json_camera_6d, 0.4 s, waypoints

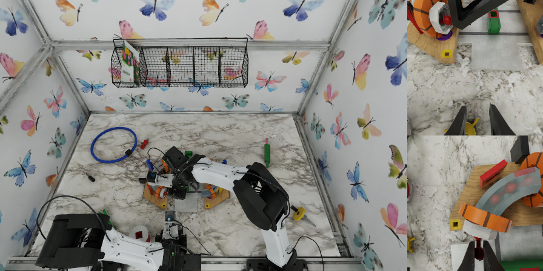R -128 221 871, -46 56 70, 9 -75 66, 13. L -104 336 814, 0 -22 98, 100 0 0, 29. Camera 883, 0 -63 -78
{"right": {"position": [-0.128, 0.221, 0.871], "rotation": [-0.885, -0.365, -0.288, 0.094, -0.747, 0.658], "gripper": 0.013}, "left": {"position": [-0.104, 0.336, 0.814], "rotation": [-0.002, -0.977, -0.215, 1.000, -0.002, -0.004], "gripper": 0.029}}

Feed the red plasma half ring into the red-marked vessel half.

{"right": {"position": [-0.126, 0.223, 0.871], "rotation": [-0.887, -0.367, -0.280, 0.095, -0.739, 0.667], "gripper": 0.011}, "left": {"position": [-0.105, 0.336, 0.814], "rotation": [-0.002, -0.976, -0.217, 1.000, -0.002, -0.003], "gripper": 0.029}}
